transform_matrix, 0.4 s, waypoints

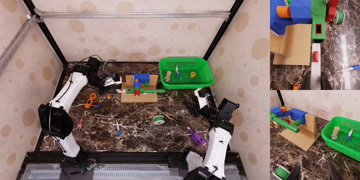R 273 -305 235, 77 53 -36, 56 -83 -2, 43. L 347 101 211, 1 -69 -73, -100 -2 0, 14. Camera -89 -15 912, 53 0 -85, 0 -100 0
right matrix: 0.308 0.559 0.770 0.273 0.187 -0.829 0.527 -0.305 0.933 -0.019 -0.360 0.235; gripper: 0.043
left matrix: 0.016 -1.000 0.011 0.347 -0.727 -0.019 -0.687 0.101 0.687 0.003 -0.727 0.211; gripper: 0.014

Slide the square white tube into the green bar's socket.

right matrix: 0.309 0.561 0.768 0.272 0.188 -0.828 0.529 -0.305 0.932 -0.019 -0.361 0.235; gripper: 0.044
left matrix: 0.007 -1.000 0.027 0.342 -0.723 -0.023 -0.690 0.101 0.690 -0.014 -0.723 0.215; gripper: 0.000
